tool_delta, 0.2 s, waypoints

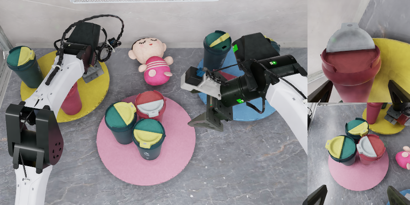R 82 633 362, -74 67 7, 10 1 99, 93. L -255 772 626, -31 75 58, 45 65 -61, 93. Camera 866, -2 86 51, 100 2 0

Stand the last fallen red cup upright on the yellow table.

R500500500500500500501 L503491523501502499501
